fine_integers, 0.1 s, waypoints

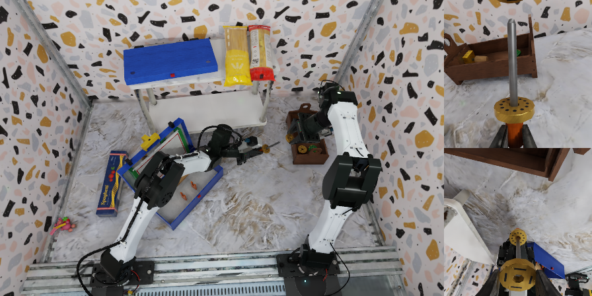R 393 -288 176, 15 46 -87, -98 -7 -20, 36. L 407 -187 71, 9 -96 -27, -98 -4 -19, 15. Camera -121 -12 949, 53 -3 -85, -5 -100 0
39309,-28800,17581,-19957,17671,2796,3632,40728,-18727,7115,13770,-15269,12510,1539

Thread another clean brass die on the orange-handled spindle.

39326,-27384,18124,-20147,17154,2453,0,40801,-18665,7098,13728,-15281,12519,0
